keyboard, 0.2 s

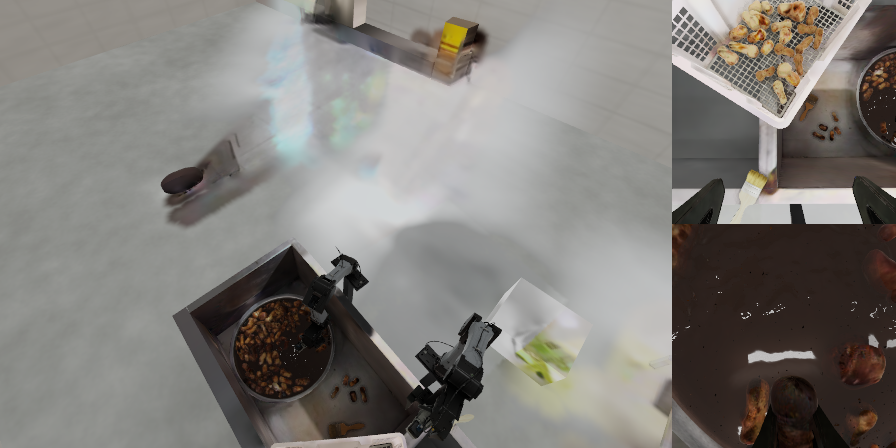R -127 1666 467, -25 95 -20, -63 0 77, 21. L 256 1135 91, -39 87 -29, -63 -2 78, 92. Camera 1447, 0 80 60, 100 0 0

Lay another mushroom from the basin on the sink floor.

R> d7 r25 s15 k1 j1 x4
